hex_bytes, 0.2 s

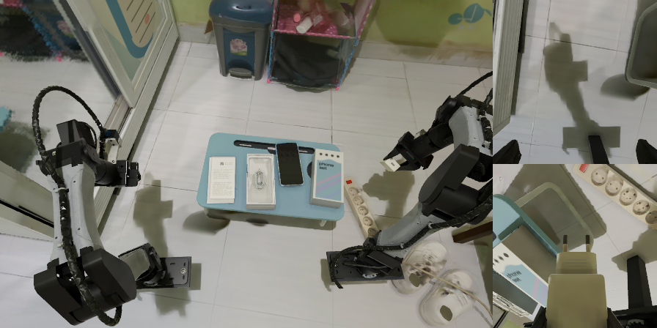R 439 717 400, -37 93 2, 66 28 -70, 40. L -349 678 333, -1 95 32, 100 0 3, 90. Camera 1061, 0 87 48, 100 0 0

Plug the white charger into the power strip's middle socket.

8A18FE8C37E8760923BB08008008008008008000B2
